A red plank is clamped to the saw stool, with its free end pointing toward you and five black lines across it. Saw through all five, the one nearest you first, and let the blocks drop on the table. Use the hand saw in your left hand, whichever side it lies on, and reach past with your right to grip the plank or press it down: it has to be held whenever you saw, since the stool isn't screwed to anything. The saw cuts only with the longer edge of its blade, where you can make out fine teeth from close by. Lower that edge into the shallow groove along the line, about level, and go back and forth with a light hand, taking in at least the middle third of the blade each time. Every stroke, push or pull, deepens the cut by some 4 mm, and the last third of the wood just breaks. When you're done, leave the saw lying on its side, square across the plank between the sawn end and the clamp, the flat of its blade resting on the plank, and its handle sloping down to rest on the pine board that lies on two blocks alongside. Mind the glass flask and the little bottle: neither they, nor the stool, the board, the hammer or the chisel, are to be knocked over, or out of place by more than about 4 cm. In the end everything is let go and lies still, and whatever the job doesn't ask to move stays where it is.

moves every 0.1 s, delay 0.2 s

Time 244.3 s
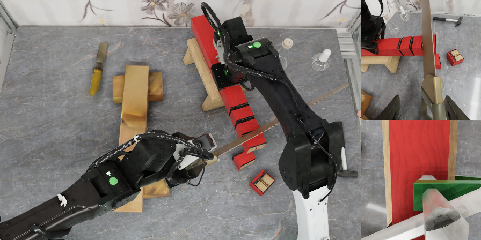C567 R533714372489594533594499534050 L512693311569556546542521411059

R500507500 L497491496525490480500
R500507500 L498490497521492483500
R500507500 L499497499513495491500
R500507500 L499512496506498500500
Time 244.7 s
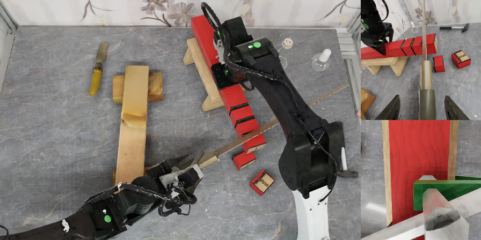C567 R533714372489594533594499534050 L509701304573534560550533420059

R501507500 L499510498503499502500
R501507500 L500504500503499502500
R500507500 L501498502503498500500
R500507500 L502496502503498499500
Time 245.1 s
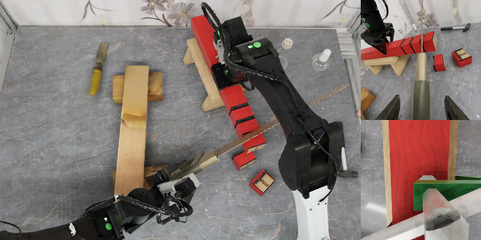C567 R533714372489594533594499534050 L508705303573530562551536422059

R500507500 L502496502503498499500
R500507500 L502496502503498500500
R500507500 L501497502
R500507500 L501497502
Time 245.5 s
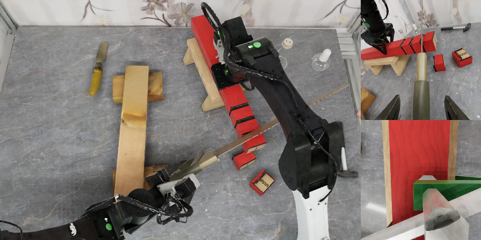C567 R533714372489594533594499534050 L508705303573530562551536422059

R500507500 L501497501
R500507500 L501498501
R500507500 L501498500
R500507500 L501498500
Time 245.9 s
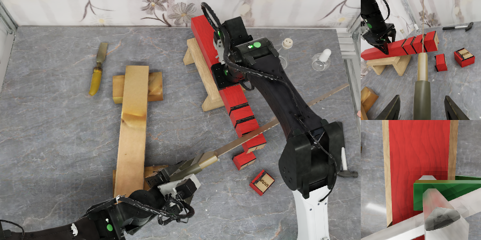C567 R533714372489594533594499534050 L508705303571529564552538424059

R500507500 L501498500
R500507500 L501498500
R501507500 L501498500
R501507500 L501498500
R500507500
R500507500
R500507500 L505502505500501499493
R500507500 L509507510500501499493
R500507500 L514512516500501500487
R500507500 L515513519500501499491
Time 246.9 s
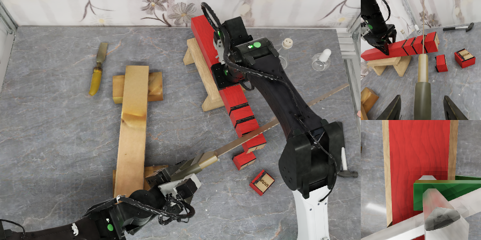C567 R533714372489594533594499534050 L509705303571529564552538424057

R500507500 L514507517501501498488
R500507500 L512502513502502497492
R500507500 L508497507502502496460
R500507500 L504497504501502497463
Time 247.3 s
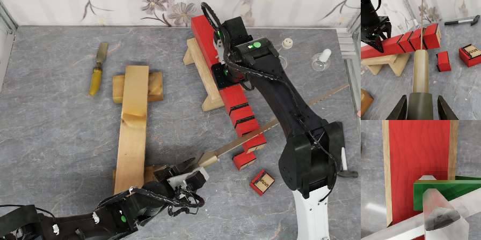C567 R533714372489594533594499534050 L512711308570532564552539424041

R500507500 L502499501500502498477
R500507500 L502499501500502498477
R501507500 L502499501500502498477
R500507500 L507474503502502492490
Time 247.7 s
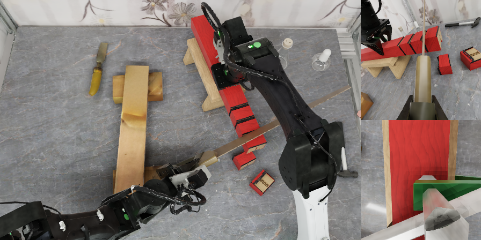C567 R533714372489594533594499534050 L514711310571530564552539424024

R500507500 L512450505503502486490
R500507500 L514447503496505494490
R501507500 L515445502490507501490
R500507500 L515440501485511504490
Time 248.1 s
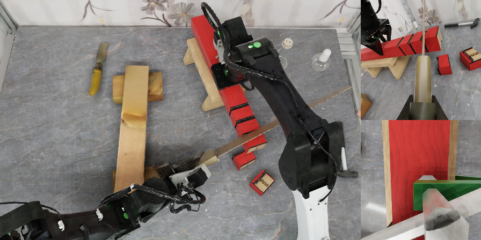C567 R533714372489594533594499534050 L514710310571531563551538423024

R500507500 L510445497480513506490
R500507500 L499462494473513512490
R501507500 L492476491469513516490
R501507500 L489480493468510518490
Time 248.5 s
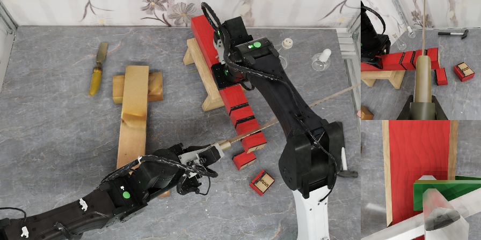C567 R533714372489594533594499534050 L520693314575542551543529414024

R500507500 L489484496469507520490
R500507500 L491489496473505519490
R500507500 L491490495477503516490
R500507500 L499483501489502507490
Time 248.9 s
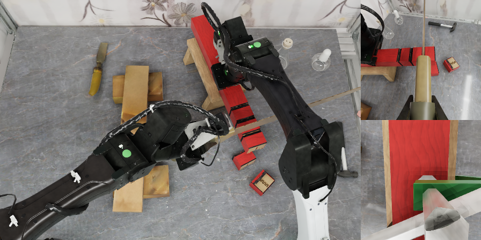C567 R533714372489594533594499534050 L520684318569566532534510406024

R500507500 L508474509499501499490
R500507500 L508475507503501495490
R501507500 L506477504504501495490
R501507500 L502481501503501495490
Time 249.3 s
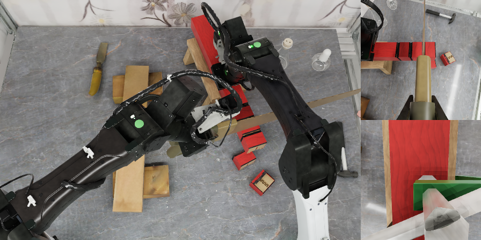C567 R533714372489594533594499534050 L521682321562575523533501406024

R500507500 L502482500503501496490
R500507500 L502482500503501496490
R500507500 L502482500503501496490
R500507500 L502483500503501496490
R500507500 L502487500502501496490
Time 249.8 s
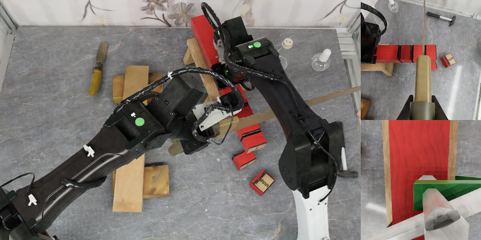C567 R533714372489594533594499534050 L521681322562575524533502406024

R500507500 L501491499501501497490
R500507500 L500492499
R500507500 L500492500
R500507500 L500492500
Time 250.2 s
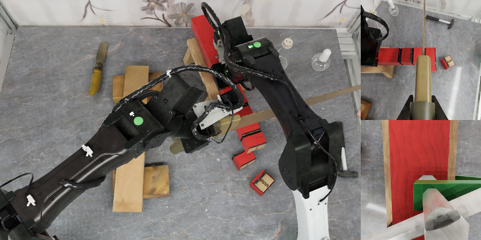C567 R533714372489594533594499534050 L522679322564573523533502405024

R501507500 L500493500
R501507500 L500493500
R501507500 L500494500
R500507500 L500496500
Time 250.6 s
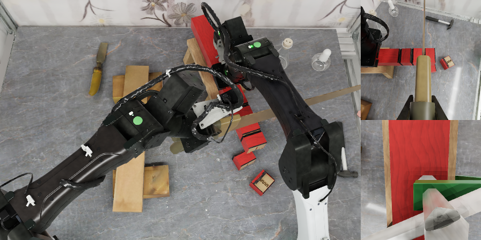C567 R533714372489594533594499534050 L522678322564573523532502405024

R500507500
R500507500
R500507500
R500507500
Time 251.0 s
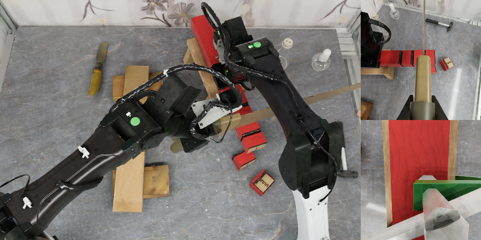C567 R533714372489594533594499534050 L522677322565572524532502405024

R500507500
R500507500
R500507500
R500507500
R501507500
R501507500
R501507500 L491516495495499508490
R500507500 L483531490491499515490
R500507500 L482538491489498517490
R500507500 L483542494489498518490
R500507500 L493539501493498513490
R500507500 L500537506497499507490
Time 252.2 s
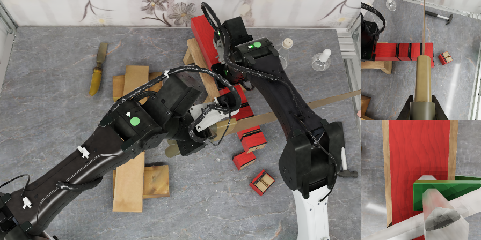C567 R533714372489594533594499534050 L519680320561577520532500405024

R500507500 L478539492494500512490
R500507500 L453544478489501518490
R500507500 L428536465487501520490
R500507500 L414520456488502517490
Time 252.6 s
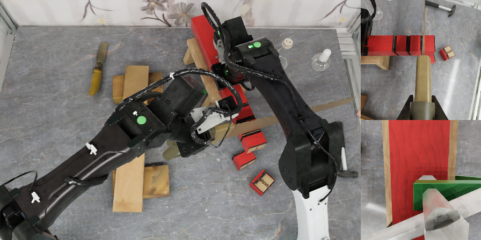C567 R533714372489594533594499534050 L518687320556581518532499405024

R501507500 L408510448488504515490
R501507500 L410509445486505514490
R500507500 L433507459489504508490
R500507500 L454505472491502504490
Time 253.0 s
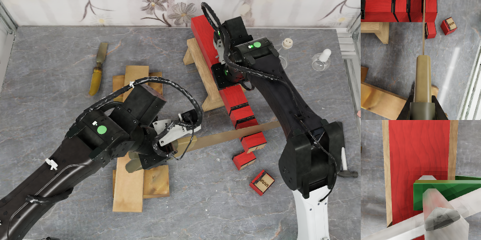C567 R533714372489594533594499534050 L494687312549586516533498406024

R500507500 L501509499496498499490
R500507500 L539513522500494496490
R500507500 L573523534500494497490
R501507500 L592528540499494499490
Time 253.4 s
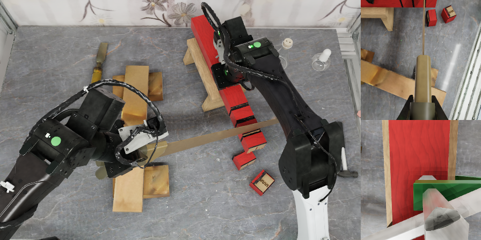C567 R533714372489594533594499534050 L481683308549586517534500406024

R501507500 L582531532497496503490
R500507500 L563530522496497507490
R500507500 L512528500493499511490
R500507500 L472526483491501515490
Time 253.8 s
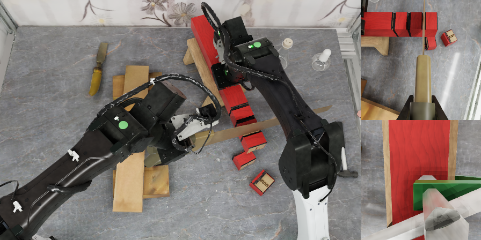C567 R533714372489594533594499534050 L511690318553583517533498406024

R500507500 L437522466490501516490
R500507500 L416518456488502516490
R500507500 L404515448486503517490
R501507500 L405514445484504517490
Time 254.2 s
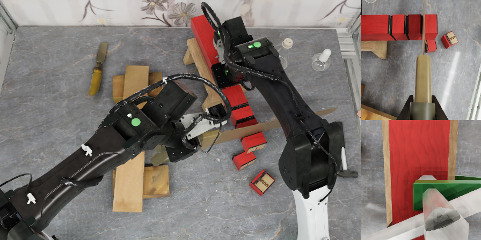C567 R533714372489594533594499534050 L512691318552584516532499405024

R500507500 L429511458488503511490
R500507500 L451508469490502505490
R500507500 L499511497495498500490
R501507500 L539513521500493496490
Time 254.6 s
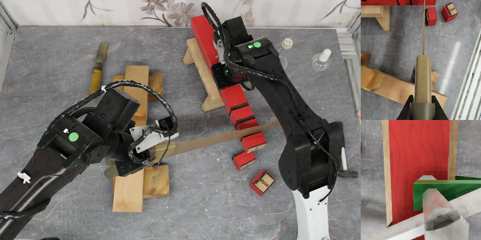C567 R533714372489594533594499534050 L484687309546587516534499406024

R501507500 L573522533500493497490
R500507500 L592527540500494499490
R500507500 L581530533497496504490
R500507500 L562532523496497508490
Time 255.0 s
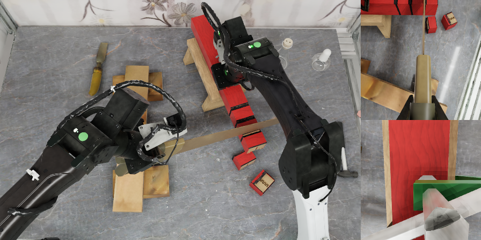C567 R533714372489594533594499534050 L495688312550585517534499406024

R500507500 L511529500493498512490
R500507500 L471527481491500515490
R500507500 L436523466489501517490
R501507500 L414520456488502517490
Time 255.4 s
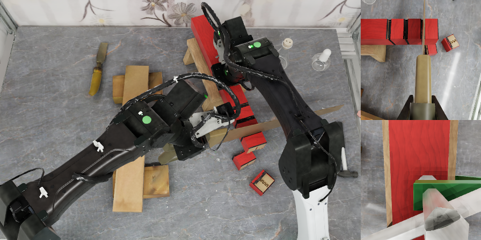C567 R533714372489594533594499534050 L516693319551585516532498405024

R500507500 L404515449486503517490
R500507500 L404513445485504517490
R500507500 L428510457488503511490
R500507500 L450507469491502506490
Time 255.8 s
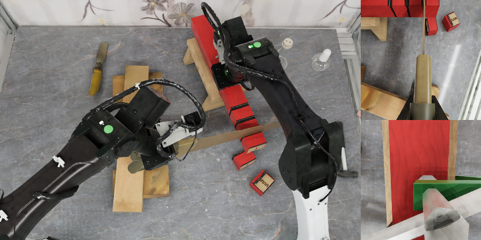C567 R533714372489594533594499534050 L495691312546588515533499406024

R501507500 L499511496495498500490
R500507500 L538514520500494496490
R500507500 L572523533499493497490
R500507500 L592527540499493499490
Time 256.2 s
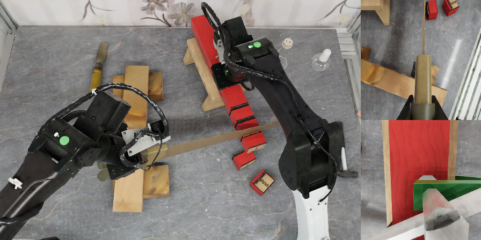C567 R533714372489594533594499534050 L483688308545588516534499406024

R501507500 L581529533498495504490
R500507500 L562531522496497507490
R500507500 L510528500493499512490
R500507500 L470526482491501515490
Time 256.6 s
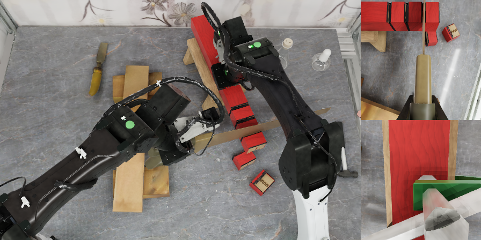C567 R533714372489594533594499534050 L508693317549586515533498406024

R500507500 L435523465489502517490
R500507500 L414519455488502518490
R500507500 L403514447486503518490
R501507500 L404512444485504517490
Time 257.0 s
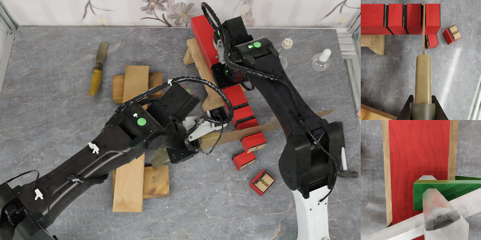C567 R533714372489594533594499534050 L508695317547587515532498405024

R501507500 L427510457488503511490
R500507500 L449507469491502506490
R500507500 L498511496495498501490
R500507500 L538514519499494497490
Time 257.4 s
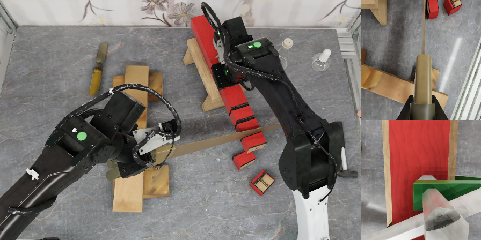C567 R533714372489594533594499534050 L484691308542590514534499406024

R500507500 L571523532499493497490
R500507500 L591527539499494499490
R500507500 L584525534499496501490
R500507500 L568523525498497503490
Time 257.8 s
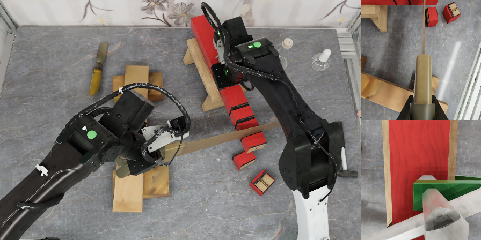C567 R533714372489594533594499534050 L495692312545588515534498406024

R500507500 L530510508496498506490
R501507500 L503500494494499509490
R501507500 L487487488493498511490
R500507500 L483481485492498513490
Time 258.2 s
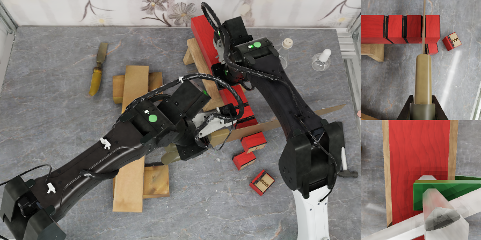C567 R533714372489594533594499534050 L517694320549586515532498405024

R500507500 L486483491493498511490
R500507500 L489492494493499510490
R501507500 L492510507495501509490
R500507500 L496521519496504506490
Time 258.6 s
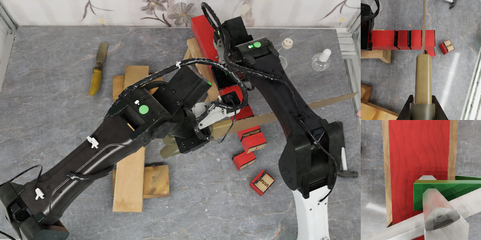C567 R533714372489594533594499534050 L517679320550585517532500405024

R500507500 L493531528496501506490
R500507500 L489534531496497506490
R500507500 L493529519496497506490
R500507500 L498523507496499505490
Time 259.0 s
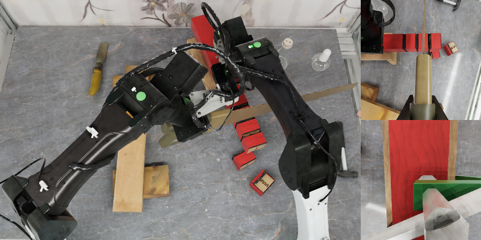C567 R533714372489594533594499534050 L515678326550585518532501405024

R500507500 L501520500496501505490
R501507500 L501520498495501505490
R501507500 L500521497495501505490
R500507500 L501521497495501505490
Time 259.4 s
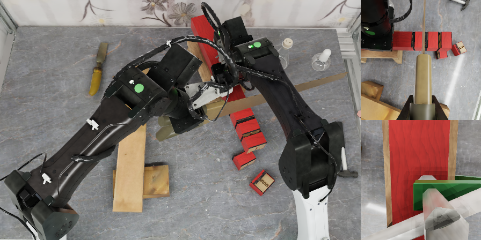C567 R533714372489594533594499534050 L514680331549585520535501406024

R500507500 L500519497495501505490
R500507500 L499515497496500504490
R500507500 L498508496497500503490
R500507500 L498502495
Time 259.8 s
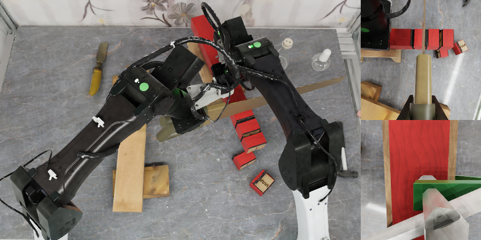C567 R533714372489594533594499534050 L514684331547586517534500406024

R500507500 L498500496
R500507500 L499499497
R500507500 L499499499
R501507500
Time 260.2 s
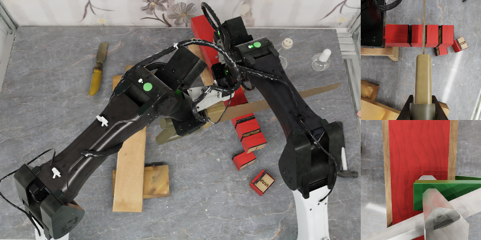C567 R533714372489594533594499534050 L514685330546588515534499406024

R501507500
R500507500 L499498501
R500507500 L499498501
R500507500
R500507500 L499498501
R500507500
R500507500
R501507500
R501507500 L505495495502498497490
R500507500 L511492490504496495490
R500507500 L513495480504497496490
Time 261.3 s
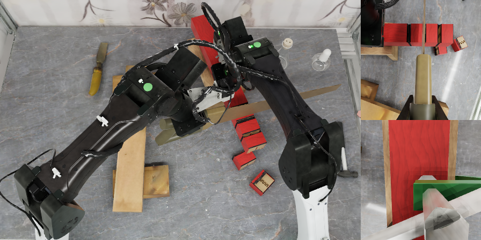C567 R533714372489594533594499534050 L514685330545588515534498406024

R500507500 L513496472504498497490
R500507500 L511499479504500496490
R500507500 L508504490505501495490
R500507500 L506511501505500495490
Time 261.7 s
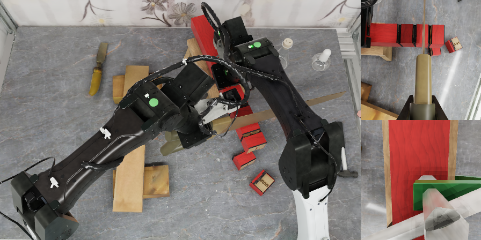C567 R533714372489594533594499534050 L518687322546587516535499406024

R501507500 L505516507505499495490
R500507500 L504518506504499497490
R500507500 L501518505504500497490
R500507500 L477517492499500504490
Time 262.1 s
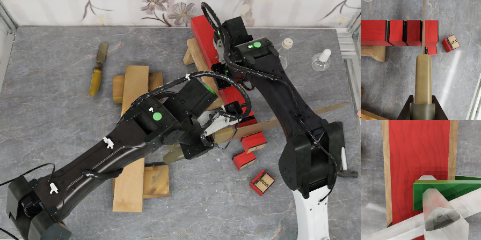C567 R533714372489594533594499534050 L519693320547587515533499406024

R501507500 L453519479495501510490
R501507500 L427515467491502515490
R500507500 L410514459489503517490
R500507500 L405510454489504516490
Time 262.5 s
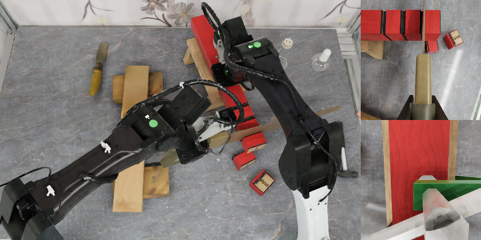C567 R533714372489594533594499534050 L514697318547587516533499406024

R500507500 L406508451488505514490
R500507500 L427506461491503509490
R500507500 L447503473493502504490
R500507500 L489505494498499500490
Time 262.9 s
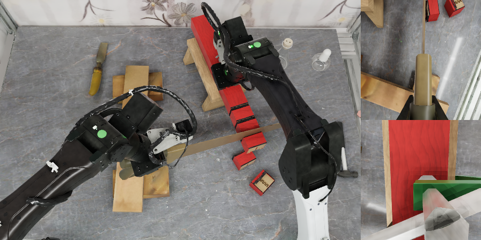C567 R533714372489594533594499534050 L491695310540591513534499406024

R500507500 L522506514501496496490
R500507500 L552511526503496495490
R500507500 L570514534504496495490
R501507500 L577513536504497495490
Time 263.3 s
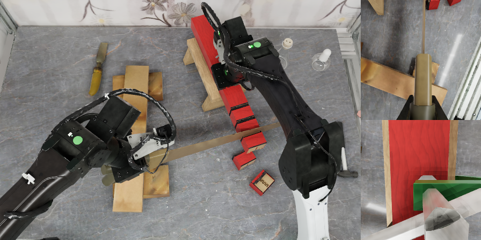C567 R533714372489594533594499534050 L481694307538591513535498406024

R500507500 L575512534503497496490
R500507500 L559511526502497498490
R500507500 L544510519501498501490
R501507500 L526506511501499501490
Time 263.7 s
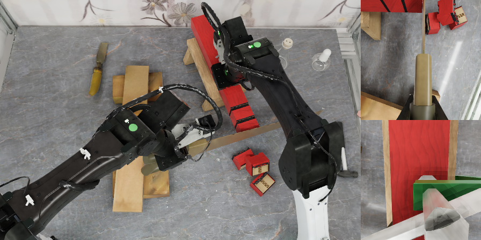C567 R533714372489594533594499534050 L506700316541590513535498406024

R501507500 L515502508501500500490
R500507500 L503490502500500500490
R500507500 L497479498499500501490
R500507500 L495468496498500503490
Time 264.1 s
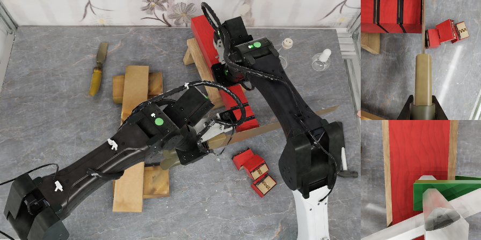C567 R533714372489594533594499534050 L515700319542590514535498406024

R500507500 L493463495497501504490
R500507500 L495468498497501503490
R500507500 L497478501498501503490
R501507500 L499495511498503501490
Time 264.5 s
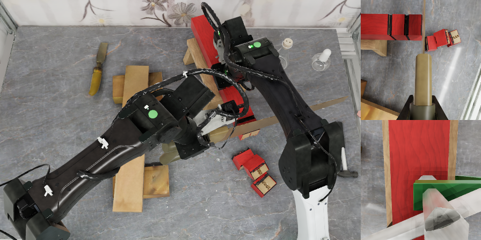C567 R533714372489594533594499534050 L515689319543589515535499406024

R500507500 L501506522500506499490
R500507500 L496517530499503500490
R500507500 L492521532498499501490
R500507500 L497515522
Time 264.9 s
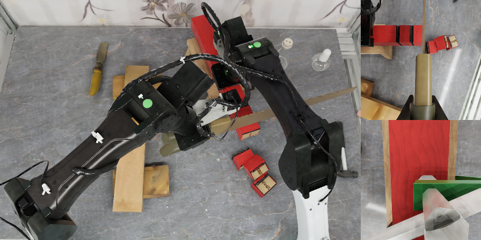C567 R533714372489594533594499534050 L515681322545588516533500406024

R500507500 L503508512
R500507500 L507502505501503497490
R501507500 L508500503501503497490
R501507500 L508500503501503497490
